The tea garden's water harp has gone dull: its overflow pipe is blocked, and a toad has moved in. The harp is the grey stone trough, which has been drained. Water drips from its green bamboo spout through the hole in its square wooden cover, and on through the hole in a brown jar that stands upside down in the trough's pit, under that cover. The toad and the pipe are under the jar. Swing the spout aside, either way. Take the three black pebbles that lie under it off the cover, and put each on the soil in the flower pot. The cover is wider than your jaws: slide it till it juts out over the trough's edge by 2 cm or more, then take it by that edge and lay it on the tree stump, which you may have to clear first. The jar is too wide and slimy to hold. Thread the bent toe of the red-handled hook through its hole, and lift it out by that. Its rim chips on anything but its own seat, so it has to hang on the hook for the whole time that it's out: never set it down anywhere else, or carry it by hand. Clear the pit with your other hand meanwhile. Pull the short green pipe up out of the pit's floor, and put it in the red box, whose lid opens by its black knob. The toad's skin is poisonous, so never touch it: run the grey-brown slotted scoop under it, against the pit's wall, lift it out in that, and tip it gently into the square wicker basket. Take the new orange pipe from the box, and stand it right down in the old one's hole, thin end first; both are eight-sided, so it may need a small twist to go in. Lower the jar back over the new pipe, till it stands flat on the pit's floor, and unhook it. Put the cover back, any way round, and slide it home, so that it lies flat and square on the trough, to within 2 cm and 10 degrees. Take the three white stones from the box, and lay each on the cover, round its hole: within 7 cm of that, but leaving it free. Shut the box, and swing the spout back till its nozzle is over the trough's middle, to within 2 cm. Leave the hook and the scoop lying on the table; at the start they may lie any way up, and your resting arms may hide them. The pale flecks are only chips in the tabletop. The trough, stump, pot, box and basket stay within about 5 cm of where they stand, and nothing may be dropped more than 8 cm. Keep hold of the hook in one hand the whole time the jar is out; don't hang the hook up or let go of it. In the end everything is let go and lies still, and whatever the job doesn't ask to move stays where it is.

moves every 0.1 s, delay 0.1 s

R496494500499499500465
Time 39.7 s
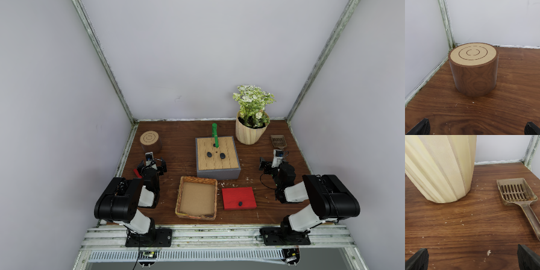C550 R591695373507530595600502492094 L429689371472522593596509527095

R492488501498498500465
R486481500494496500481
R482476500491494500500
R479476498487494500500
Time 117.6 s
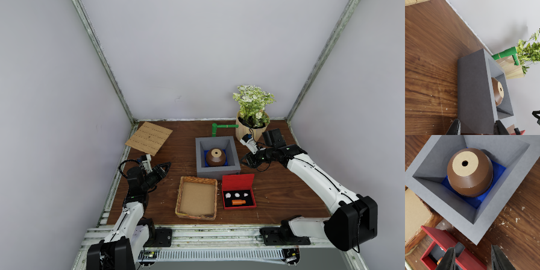C550 R549670357443573537569518570039 L461679354557531576559420488035

R496494523539461518500 L552510478508525524500
R500496523541464516500 L549504481511525523500
R501512514528475512500 L550502482514526523500
R502526506514485508500 L550503483515527524500
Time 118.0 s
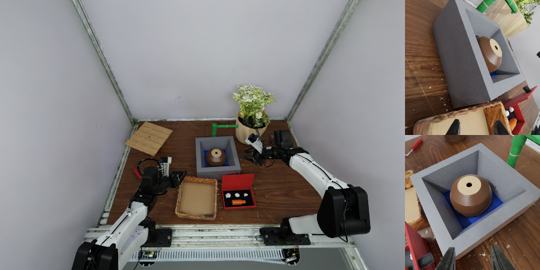C550 R552672366424552538545501589039 L480682346571541558567436463035

R498527499506491506500 L555504480517531524500
R496524497503494505500 L557504478518534523500
R496512498503496504500 L562505475520538521500
R496506498502496504500 L566506473522541520500
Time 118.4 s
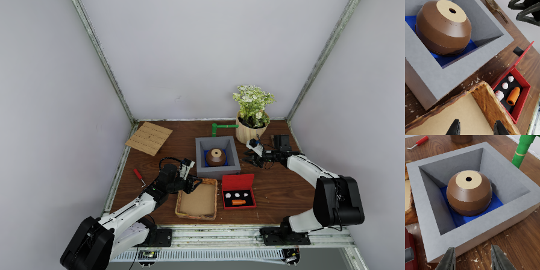C550 R553680366421549536541498591039 L501685337578552535559458431035

R496503498501496504500 L567509472523542520500
R496504496500497504500 L566510471524542520500
R496504496499497504500 L568507472525540517500
R497504496499497504500 L569506471525540515500
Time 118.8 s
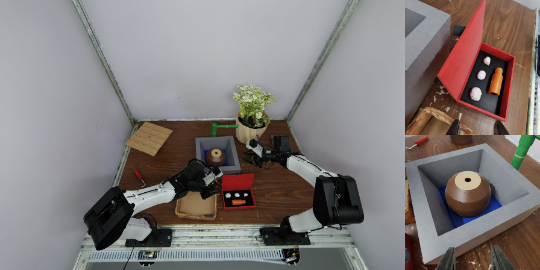C550 R552680367421548537540496592039 L525689327577563510526483405035

R497505495498497504500 L560512476519532510500
R497505495498497504500 L549519481514525507500
R497505495498497504500 L524529489507513505500
R497505495498497503500 L509534495503506504500
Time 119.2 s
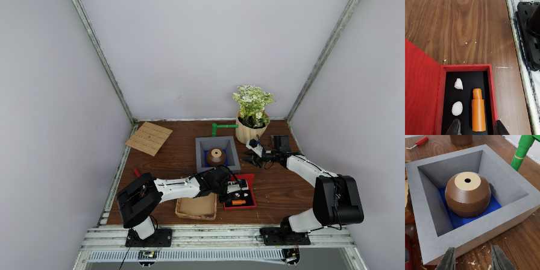C550 R552680367420548537540496592039 L542694320573568498498499400035

R497505495498497503500 L502526498502502501500
R497505495498497503500 L501520499
R497505495498497503500 L500512498
R497505495498498504500 L501506498
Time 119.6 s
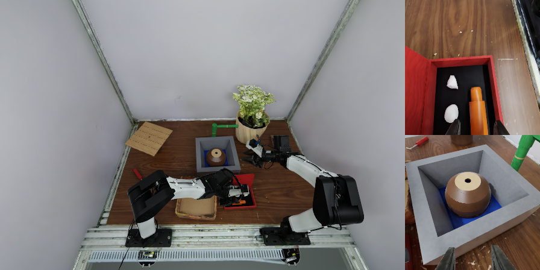C550 R552680367420548536539496592039 L543703319571570497496500400035

R498504495498498503500 L501502498
R498504496499498503500 L500503497
R498503496499498503500 L498504497
R498504496498498503500 L498504497
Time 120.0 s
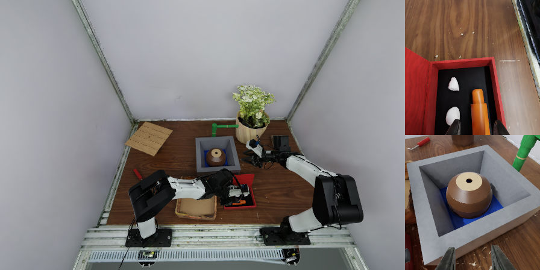C550 R552680367420547536539497592039 L544702320572569498496501400035

R498504496498499503500 L498505496
R499504496498499502500 L498505496
R499504496 L498505496
R499504496 L498505496
R499504496498499502500 L498505496
R499504496498499502500 L498505497
R499504496 L498504498
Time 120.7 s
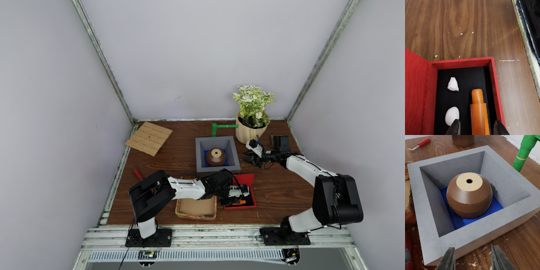C550 R552680366419547535539497592039 L544703319572569497495501400035

R499503497 L499502499
hold
hold
hold
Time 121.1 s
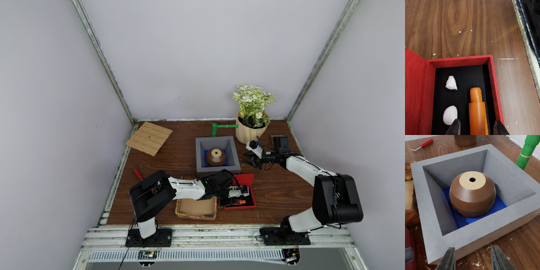C550 R552681365418547534538499593039 L544703319572570497495501400035

hold
hold
hold
L500507499
L500512498
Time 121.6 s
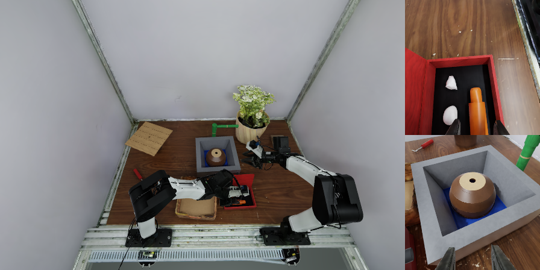C550 R552681366418546534538499593039 L544703319572570497495501400035

L499518498
L500519500
L502515501
L503512502
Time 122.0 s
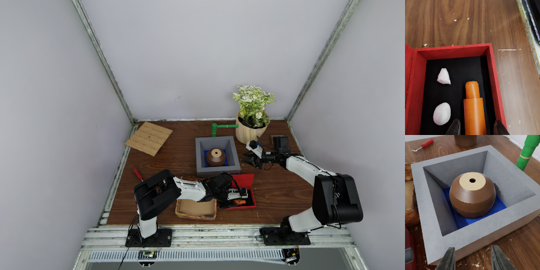C550 R552681366418546534538499593039 L543710318570571496495500400035

L503508502
L502508501
L501505500
L499504499
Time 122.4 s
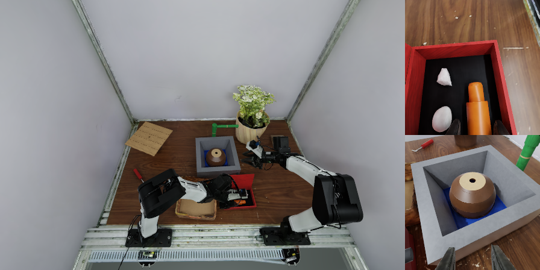C550 R552681366418546534538499593039 L544712319572569498495502400035

L499503498
L498503498
L498502498
L498503498
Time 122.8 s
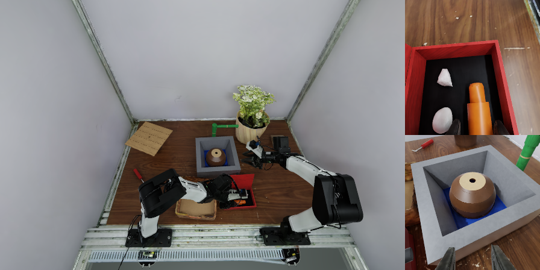C550 R552681366418546534538499593039 L544712319572569498495502400035

L498503498
L498503498
L498503498
L498503498
L498503498
L498503498
L498503498
L498503498498500501474
L498502498498500501474
L499501499499500501486
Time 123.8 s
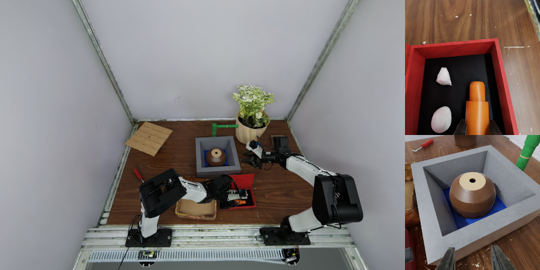C550 R552681366418546534538499593039 L544713319572569498495502400022

L499500499499500501488
L499500499499500501488
L499500499499500501488
L498492498
L498482498498500502490
L492472496495499505490
L488462496493498507490
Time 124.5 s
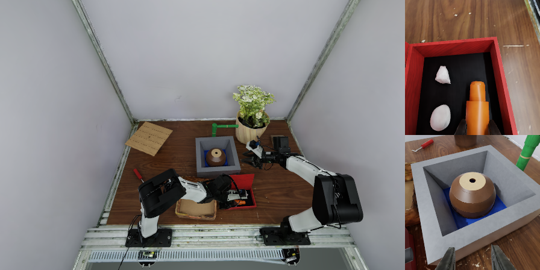C550 R552681366418546534538499593039 L542712318569572496495499400022

L480448497485490508490
L474437499478482508490
L463431504471472508490
L455430511466464508490
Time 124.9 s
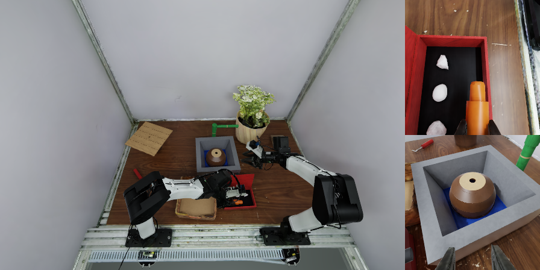C550 R552681366418546534538499593039 L537701316564577492504486401022

L448443515464459507490
L444453516464456506490
L441464515464455506490
L441467515464454505490
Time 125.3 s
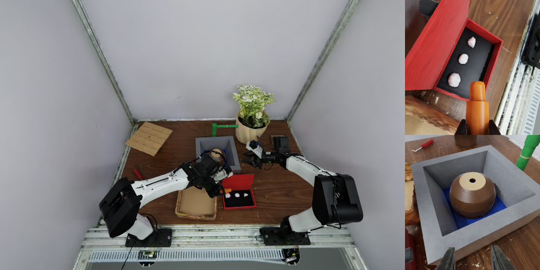C550 R552681366418546534538499593039 L521686323561579494544459420022

L446469516466454502490
L451469518467453500490
L455471518468453498490
L458473518468453497490
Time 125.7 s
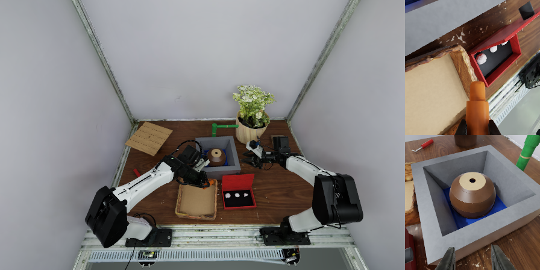C550 R552681366418546534538499593039 L501680332559581496578442475022

L459475518469454496490
L459475518469454496490
L460477520470453495490
L462479522470453495490
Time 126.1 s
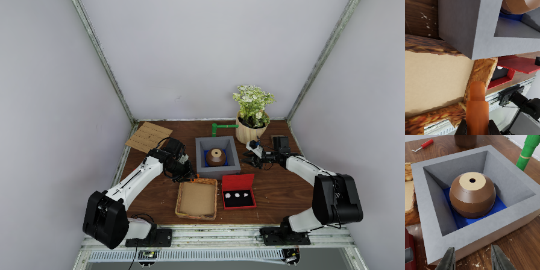C550 R552681366418546534538499593039 L486678340560580501575443532022

L465487523469454493490
L468493526467454492490
L472502527465455490490
L475505528464456490490
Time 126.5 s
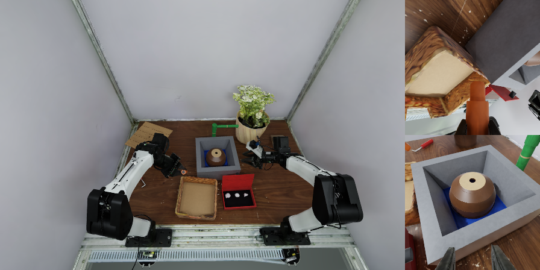C550 R552681366418546534538499593039 L474679349563578505546458579022

L477510530465458489490
L478512533467459490490
L481518531474466492490
L484523529481473493490
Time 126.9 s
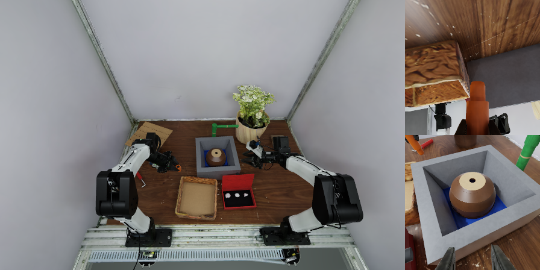C550 R552681366418546534538499593039 L466687356566575504511485598022

L490529519489484495490
L495535509494491497490
L498531502497496497490
L499522501499497498490
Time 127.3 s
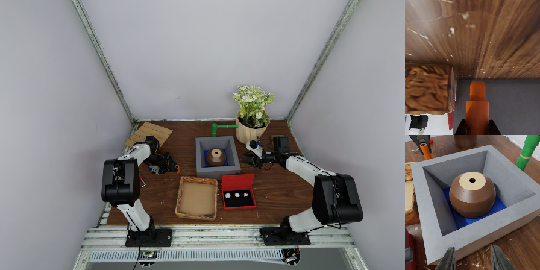C550 R552681366418546534538499593039 L463700360568574503496499600022

L499512505501497498490
L499508505502497498490
L499506504500498498490
L499504503499498498490
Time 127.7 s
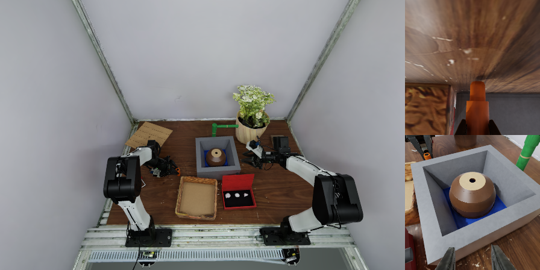C550 R552681366418546534538499593039 L463707360568574504495499600022

L498500502499498498490
L498499501
L497499501
L497499500
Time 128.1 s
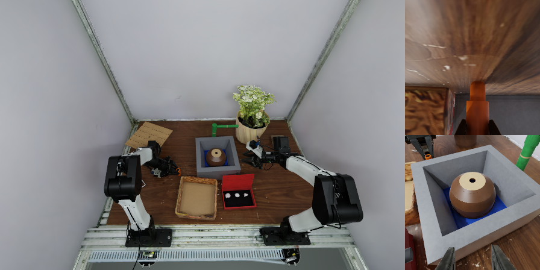C550 R552681366418546534538499593039 L463707361569573505495498600022

L497499500
L497499500
L497499500
L497499500
L497499500
L497499500
L497499500
L498499499
hold
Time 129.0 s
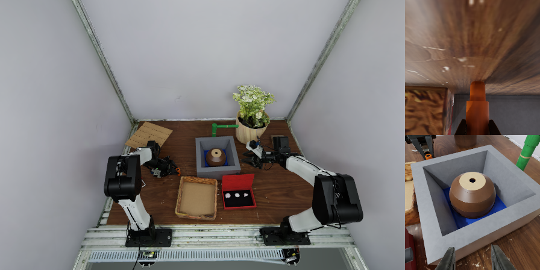C550 R552681366418546534538499593039 L463707361569572505493499600022

hold
hold
L500499499500500500540
L500499499500500500540
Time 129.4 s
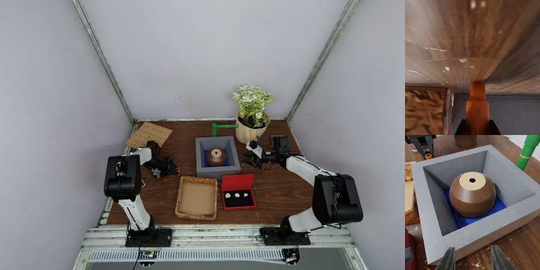C550 R552681366418546534538499593039 L463707361569572505493499600034

L500499499500500500527
hold
hold
hold
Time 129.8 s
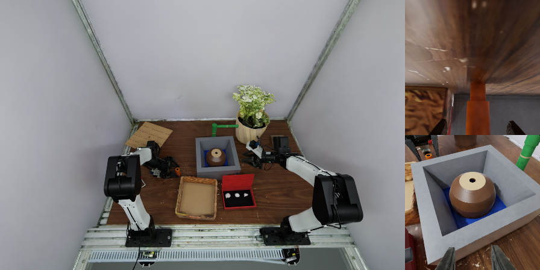C550 R552681366418546534538499593039 L463707361569572505493499600061

hold
L497491498
L494483497499500500500
L491471495499501500500
L489459495500502500500
L488449496502503501500
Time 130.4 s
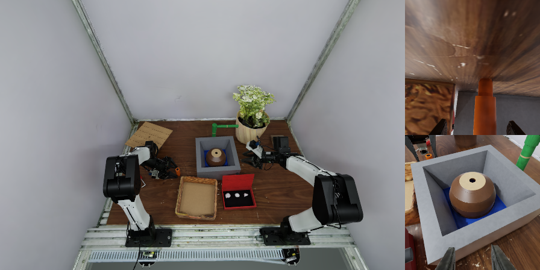C550 R552681366418546534538499593039 L461704359569572503492504600061

L488446494502504501500
L476454491506512508500
L463463490510519515500
L440487494515528524500
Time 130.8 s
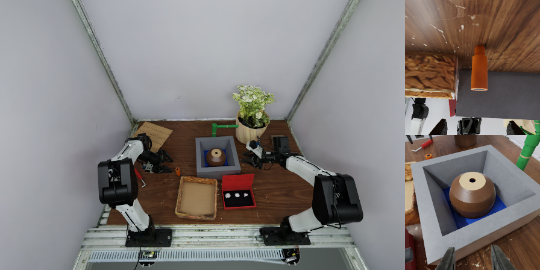C550 R552681366418546534538499593039 L453688360566575504497498600061

L424507498518536530500
L416522500515542532500
L414530501510546532500
L415529503506550530500
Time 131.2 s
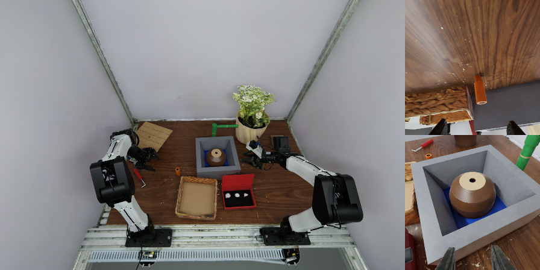C550 R552681366418546534538499593039 L433690361548588501524487596061

L414525505503552528500
L421527510501547524500
L428530514500541521500
L455536508498526513500
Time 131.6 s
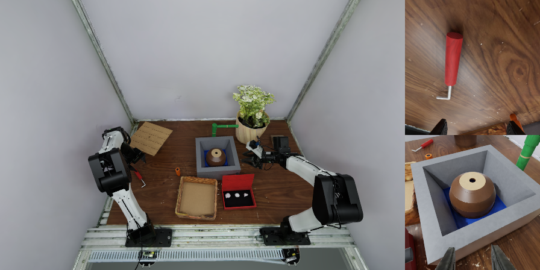C550 R552681366418546534538499593039 L408700364522597488566495575061

L477539505499513507500
L491534503500507504500
L495531503500504503500
L494524505501504503500
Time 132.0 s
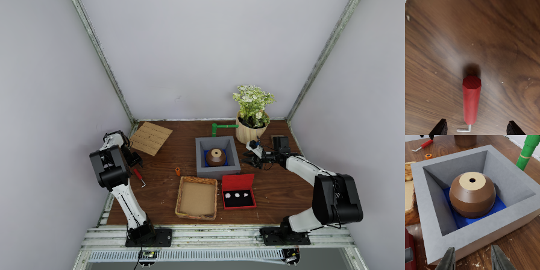C550 R552681366418546534538499593039 L404710363518597484572498569061

L494520506501503503500
L494513505501503503500
L495509504501503503500
L496507502500503503500
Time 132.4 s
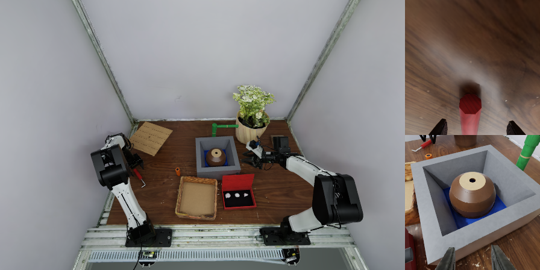C550 R552681366418546534538499593039 L403714364517597484572498569061

L496506501500503503500
L496505501500503503500
L496505501500503502500
L496505501500503502500
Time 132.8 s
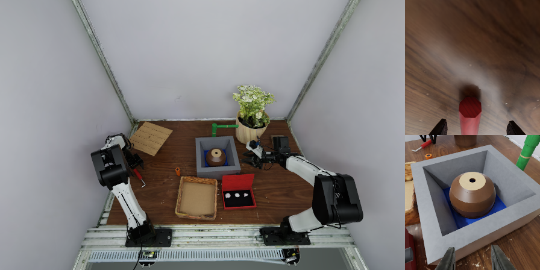C550 R552681366418546534538499593039 L403715364517597485573498569061

L497504501500503502500
L497504501500503502500
L497504501500503502500
L496504501500503502500
L496504501500503502500
L497504501500503502500
L497504501499502502500
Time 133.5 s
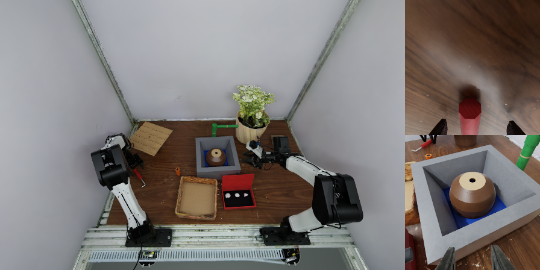C550 R552681366418546534538499593039 L403715364517597485573498568061

L497504500
L498504500
L498504500
L498504501
L498504501
L498504501
L498504501
L498503501
L498502501
L498501502
L499500502
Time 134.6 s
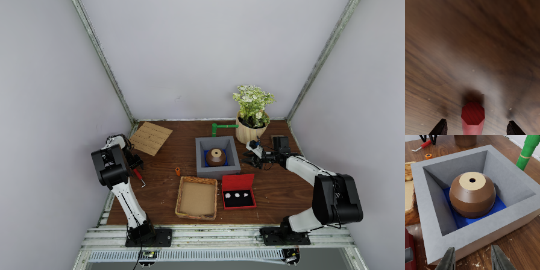C550 R552681366418546534538499593039 L402716364516597483573500568061

L499500502
L499500502
L500500502
L500500502
L499500502
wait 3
L500500502501501501460
L500500502501501501460
L500500501501501500460
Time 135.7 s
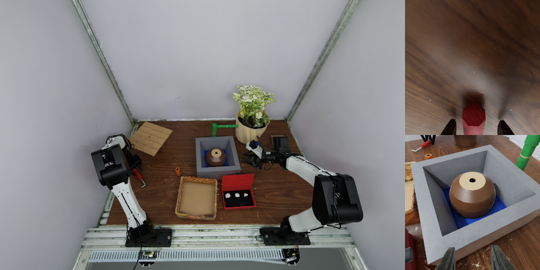C550 R552681366418546534538499593039 L402716364515598484574500567022

L500500500500500500478
L500500500500500500483
L501499500500500500483
L501499500500500500483
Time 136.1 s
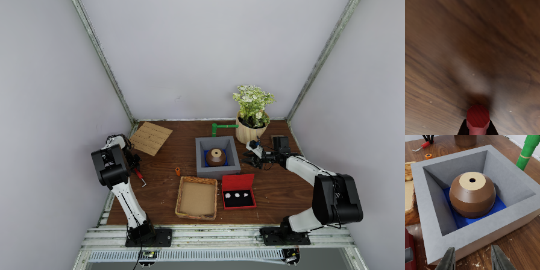C550 R552681366418546534538499593039 L402716364515598484574500567017

L504486496498500499490
L506472492496501498490
L508453492496500498490
L509437494498499498490
L518425502508500500490
